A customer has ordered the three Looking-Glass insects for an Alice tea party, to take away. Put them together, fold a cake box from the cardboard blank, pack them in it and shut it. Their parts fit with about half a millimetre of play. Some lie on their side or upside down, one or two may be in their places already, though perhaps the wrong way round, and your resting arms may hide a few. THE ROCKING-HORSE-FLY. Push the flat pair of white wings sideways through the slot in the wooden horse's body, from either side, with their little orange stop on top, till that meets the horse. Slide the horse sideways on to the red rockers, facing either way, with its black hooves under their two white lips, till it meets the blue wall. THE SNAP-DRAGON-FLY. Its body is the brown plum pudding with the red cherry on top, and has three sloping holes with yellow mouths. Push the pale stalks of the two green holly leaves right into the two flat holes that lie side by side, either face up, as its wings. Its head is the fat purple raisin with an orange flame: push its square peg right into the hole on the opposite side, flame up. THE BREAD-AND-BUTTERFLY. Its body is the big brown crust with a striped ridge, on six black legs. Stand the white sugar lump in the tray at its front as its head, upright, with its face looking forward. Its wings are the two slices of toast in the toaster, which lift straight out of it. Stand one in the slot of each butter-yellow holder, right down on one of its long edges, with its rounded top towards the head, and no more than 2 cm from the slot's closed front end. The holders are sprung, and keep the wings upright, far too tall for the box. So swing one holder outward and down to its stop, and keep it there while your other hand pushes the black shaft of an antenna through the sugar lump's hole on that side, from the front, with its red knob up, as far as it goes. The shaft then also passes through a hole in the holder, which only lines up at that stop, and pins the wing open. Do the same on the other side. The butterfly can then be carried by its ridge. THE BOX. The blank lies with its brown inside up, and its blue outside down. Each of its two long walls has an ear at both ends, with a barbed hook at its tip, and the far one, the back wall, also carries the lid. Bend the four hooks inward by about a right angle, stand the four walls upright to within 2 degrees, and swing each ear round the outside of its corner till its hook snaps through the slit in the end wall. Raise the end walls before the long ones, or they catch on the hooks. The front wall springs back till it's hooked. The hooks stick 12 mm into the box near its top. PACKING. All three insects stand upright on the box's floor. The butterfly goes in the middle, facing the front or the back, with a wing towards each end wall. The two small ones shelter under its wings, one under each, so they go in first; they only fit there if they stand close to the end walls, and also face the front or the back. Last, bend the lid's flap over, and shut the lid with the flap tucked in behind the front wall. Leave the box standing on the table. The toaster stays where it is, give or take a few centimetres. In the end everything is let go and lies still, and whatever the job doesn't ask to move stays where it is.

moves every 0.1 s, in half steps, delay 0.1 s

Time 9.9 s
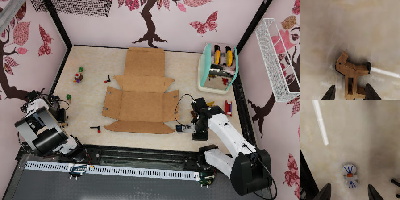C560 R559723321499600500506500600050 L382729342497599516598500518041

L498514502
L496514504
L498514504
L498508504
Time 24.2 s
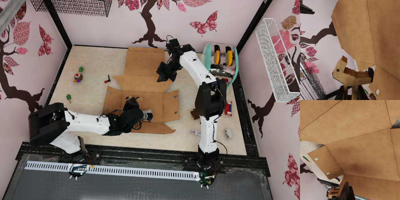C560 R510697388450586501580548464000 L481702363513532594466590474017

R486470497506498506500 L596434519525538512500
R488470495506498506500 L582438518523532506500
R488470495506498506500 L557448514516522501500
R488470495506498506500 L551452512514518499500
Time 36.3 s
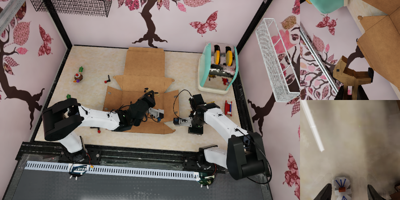C560 R557728332497600506514495599048 L503691368539521589447585504017

R512522475487506493500
R512522475487506493500
R512522475487506493500
R512522475487506493500
R512522477487506493500
R512522477488506495500
R512522475487506493500
R516528469483506491500
R517534463481508491500
R521536458479510490500
R519532462481508491500
R516526469483508491500
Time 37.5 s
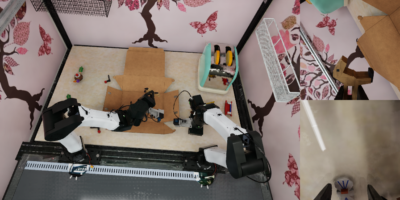C560 R558730330498600503515497599048 L503691368539521589447585504017

R514524473485506493500
R511516481490504495500
R505506492496502496500
R505506492
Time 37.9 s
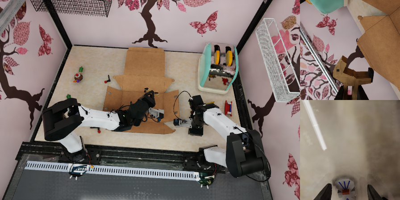C560 R558730330499600502516498599048 L503691368539521589447585504017

R505508490496502496500
R507508489494504496500
R507510489494504496500
R507510489494504496500
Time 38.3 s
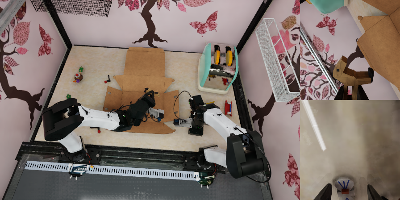C560 R558730330498600503516497599048 L503691368539521589447585504017

R507510487494502496500
R507510487494502496500
R507510487494502496500
R507510487494502496500
R507512487492502497500
R507510487494502496500
R507510487494502496500
R507512487492502497500
R509514483490504495500
R510518479487504493500
R510518479487504493500
R510516479490504495500
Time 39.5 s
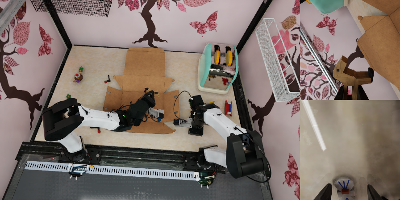C560 R558730330499600503516497599048 L503691368539521589447585504017

R511514481490504495500
R507510485494504496500
R505508490496502498500
R505508490
R505508490496502496500
R505508490494502496500
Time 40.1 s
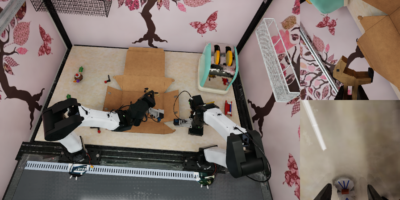C560 R558730330499600503516497599048 L503691368539521589447585504017

R505508490494502496500
R505508490494502496500
R505508488494502496500
R505508490494502496500
R505508490494504496500
R505508490494504496500
R505508490494504496500
R507508489494504496500
R507508489494502496500
R505508490494502496500
R505512490494502496500
R505516490494502496500
R505520490494502496500
R505524490494502496500
R507522487494502496500
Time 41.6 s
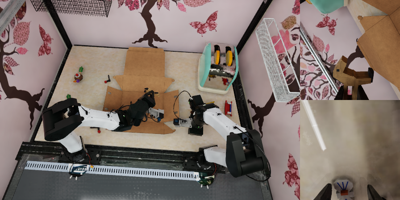C560 R558731331499600503516497599048 L503691368539521589447585504017

R507520485494502496500
R507516485494502496500
R507516483494502496500
R507514483494502496500
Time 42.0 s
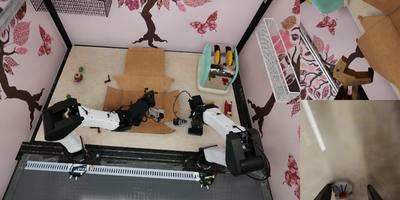C560 R558731331499600504516497599048 L503691368539521589447585504017

R507514483494502496500
R507514483494502496500
R507514483494502496500
R507514483494502496500
R507514483494502496500
R507514483494502496500
R507510485494502496500
R505510488494502498500
